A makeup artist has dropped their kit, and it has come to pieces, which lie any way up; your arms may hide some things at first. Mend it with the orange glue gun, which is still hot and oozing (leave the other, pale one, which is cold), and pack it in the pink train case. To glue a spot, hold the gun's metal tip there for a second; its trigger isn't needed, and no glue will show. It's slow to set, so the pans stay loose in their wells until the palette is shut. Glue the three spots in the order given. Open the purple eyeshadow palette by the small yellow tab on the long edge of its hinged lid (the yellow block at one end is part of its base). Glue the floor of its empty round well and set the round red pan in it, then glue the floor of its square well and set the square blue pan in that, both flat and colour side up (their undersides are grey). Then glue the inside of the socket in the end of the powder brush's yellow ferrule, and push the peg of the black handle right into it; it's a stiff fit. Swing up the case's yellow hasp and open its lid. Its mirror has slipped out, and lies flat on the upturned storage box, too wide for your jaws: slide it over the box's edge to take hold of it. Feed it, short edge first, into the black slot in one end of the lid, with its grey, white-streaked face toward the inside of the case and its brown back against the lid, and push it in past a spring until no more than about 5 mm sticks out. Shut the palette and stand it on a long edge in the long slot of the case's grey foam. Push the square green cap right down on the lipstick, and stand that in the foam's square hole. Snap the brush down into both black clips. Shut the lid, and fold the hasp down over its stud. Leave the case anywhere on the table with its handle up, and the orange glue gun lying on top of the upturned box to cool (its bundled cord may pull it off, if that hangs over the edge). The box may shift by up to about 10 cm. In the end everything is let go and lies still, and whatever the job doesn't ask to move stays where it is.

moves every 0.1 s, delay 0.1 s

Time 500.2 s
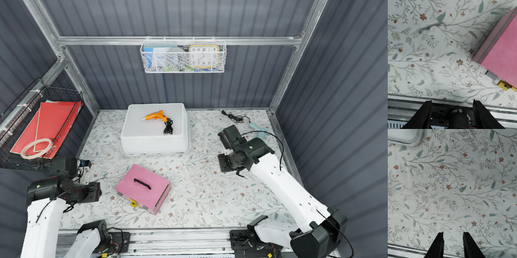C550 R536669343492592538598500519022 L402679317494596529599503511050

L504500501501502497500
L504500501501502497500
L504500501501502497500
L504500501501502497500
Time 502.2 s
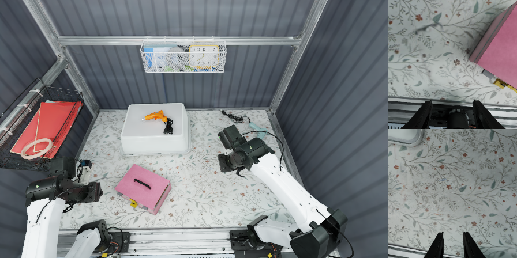C550 R536669343492592538598500519022 L403679318498595530600500509050

done
